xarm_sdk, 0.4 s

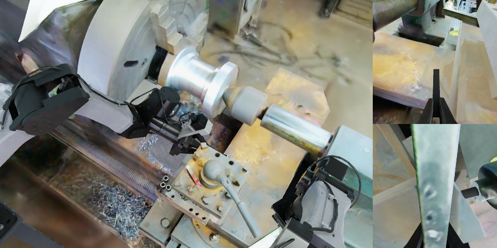R 370 -322 110, -5 1 -100, -42 -91 1, 26. L 446 -53 91, 19 -90 -40, -96 -25 11, 9. Camera 81 -231 925, 42 28 -86, 56 -83 0
right.set_servo_cartesian([369.6, -321.9, 109.7, 179.5, 2.7, -24.9])
right.set_gripper_position(242)
left.set_servo_cartesian([446.4, -53.4, 90.8, 164.1, -65.7, -60.8])
left.set_gripper_position(85)

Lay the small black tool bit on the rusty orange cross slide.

right.set_servo_cartesian([387.6, -330.9, 140.3, 180.0, 0.9, -42.8])
right.set_gripper_position(0)
left.set_servo_cartesian([460.6, -71.7, 51.8, 177.9, -73.9, -81.7])
left.set_gripper_position(0)
